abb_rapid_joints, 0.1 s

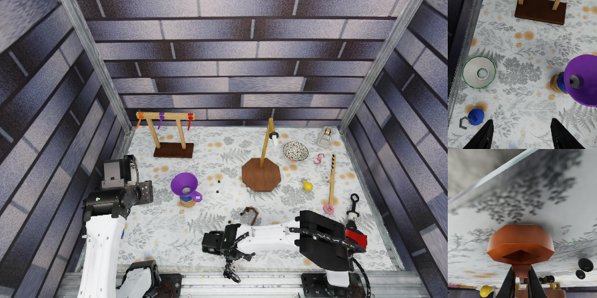R joints 77 113 72 -57 26 -72, 139 -13 19, 38 -22 -90, 48 87 -1, 14. L joints 8 54 63 -64 0 0, 239 334 229, 56 8 -82, 13 -99 0, 61. Camera -120 59 893, 63 0 -78, 0 -100 0
T_ROB_R: MoveAbsJ [77.3,113.5,72.1,-57.1,25.6,-71.8], vmax, fine, tool0;
T_ROB_R: g_MoveTo 14.2;
T_ROB_L: MoveAbsJ [7.6,54.5,63.4,-63.8,0.4,-0.2], vmax, fine, tool0;
T_ROB_L: g_MoveTo 60.5;

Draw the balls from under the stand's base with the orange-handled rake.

T_ROB_R: MoveAbsJ [77.8,113.6,72.1,-56.3,27.2,-72.6], vmax, fine, tool0;
T_ROB_R: g_MoveTo 0.0;
T_ROB_L: g_MoveTo 61.4;
